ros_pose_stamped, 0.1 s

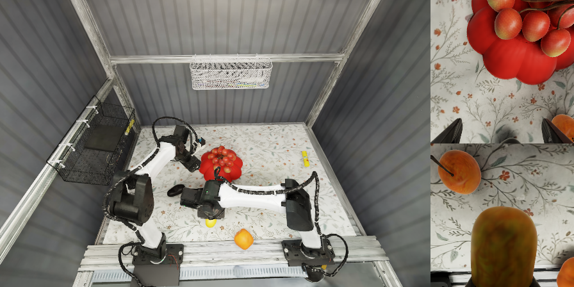R 132 85 101, 17 1 -99, -6 -100 -2, 36. L 367 174 130, 27 -27 -92, -74 -67 -2, 77. Camera -131 68 860, 65 -1 -76, -3 -100 -1
right_pose: {position: {x: 0.1315, y: 0.0854, z: 0.1006}, orientation: {x: -0.996, y: 0.030, z: -0.086, w: 0.007}}
right_gripper: {position: 0.0362}
left_pose: {position: {x: 0.3675, y: 0.1735, z: 0.1296}, orientation: {x: 0.895, y: -0.401, z: 0.183, w: 0.069}}
left_gripper: {position: 0.0768}

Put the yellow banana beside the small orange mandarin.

right_pose: {position: {x: 0.1446, y: 0.0810, z: 0.0991}, orientation: {x: -0.996, y: 0.027, z: -0.087, w: 0.006}}
right_gripper: {position: 0.0307}
left_pose: {position: {x: 0.3675, y: 0.1738, z: 0.1297}, orientation: {x: 0.895, y: -0.401, z: 0.183, w: 0.069}}
left_gripper: {position: 0.0775}
